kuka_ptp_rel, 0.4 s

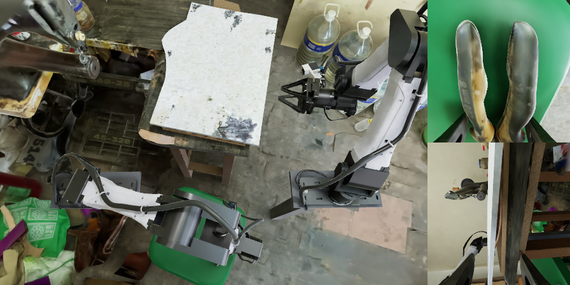R joints -12 127 43 -9 -84 -3, 288 -198 8, 20 97 -10, -3 -10 -99, 49. L joints -109 157 73 -7 1 -93, -112 -17 -250, 0 1 -100, -26 -97 -1, 62. Camera -117 2 716, 34 1 -94, 0 -100 -1

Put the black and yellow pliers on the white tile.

R: PTP_REL {A1 -4.08, A2 -0.37, A3 -1.09, A4 3.64, A5 0.89, A6 2.94}
R: GRIP(50.3)
L: PTP_REL {A1 0.19, A2 -14.08, A3 -6.46, A4 -8.21, A5 -1.73, A6 -0.46}
L: GRIP(21.0)
